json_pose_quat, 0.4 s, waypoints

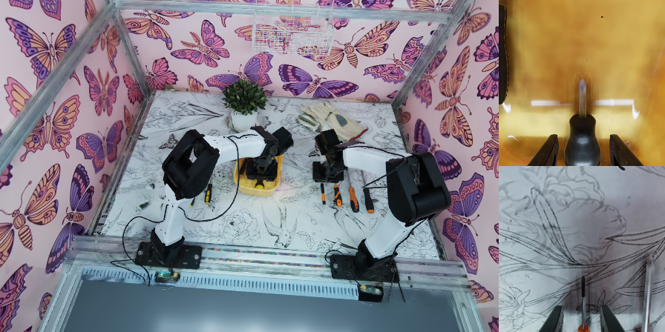R 312 -202 18, 23 -1 -97, 0 -100 1, 29. L 283 27 40, 10 0 -100, -2 -100 0, 41. Camera -198 48 854, 55 2 -84, 6 -100 1
{"right": {"position": [0.312, -0.202, 0.018], "rotation": [0.005, 0.993, 0.002, 0.117], "gripper": 0.029}, "left": {"position": [0.283, 0.027, 0.040], "rotation": [0.001, -0.999, 0.009, -0.048], "gripper": 0.041}}

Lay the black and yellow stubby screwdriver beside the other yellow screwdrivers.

{"right": {"rotation": [0.005, 0.993, 0.003, 0.115], "gripper": 0.030}, "left": {"position": [0.283, 0.027, 0.020], "rotation": [0.001, -0.999, 0.011, -0.052]}}
